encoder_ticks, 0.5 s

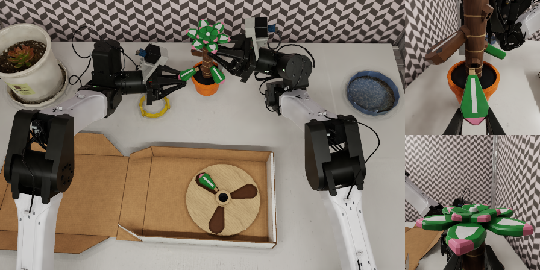R joints 12 160 124 79 -68 40, 557 -25 194, 8 96 25, 100 -8 -2, 24. L joints -9 143 101 17 68 23, 545 57 92, 19 -97 -16, -98 -19 2, 25. Camera -1 -5 851, 46 1 -89, 1 -100 0
2186,3871,3457,2943,1276,2505,24,1944,3675,3198,2241,2816,2308,25

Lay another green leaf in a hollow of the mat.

2184,3870,3454,2949,1275,2511,12,1958,3658,3170,2228,2827,2329,18
